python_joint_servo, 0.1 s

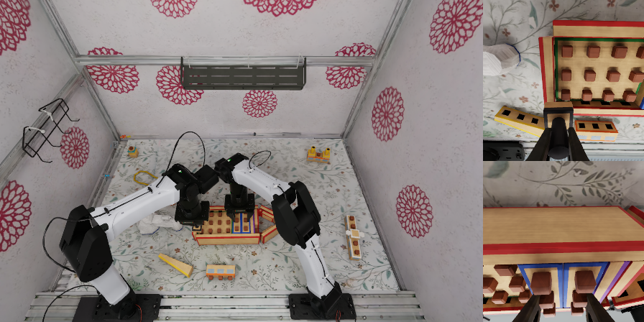R joints 39 125 106 -84 -8 39, 268 -53 80, -25 -4 -97, 1 -100 4, 45. L joints -41 99 82 -73 1 -43, 229 97 126, 0 0 -100, 1 -100 0, 17. Camera -130 -65 890, 63 1 -77, 0 -100 -1
right.servo_j([0.689, 2.184, 1.849, -1.472, -0.132, 0.676])
right.gripper.move(0.045)
left.servo_j([-0.723, 1.725, 1.423, -1.281, 0.011, -0.747])
left.gripper.move(0.017)

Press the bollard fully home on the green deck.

right.servo_j([0.690, 2.175, 1.861, -1.486, -0.123, 0.667])
right.gripper.move(0.000)
left.servo_j([-0.724, 1.718, 1.427, -1.282, 0.012, -0.748])
left.gripper.move(0.000)
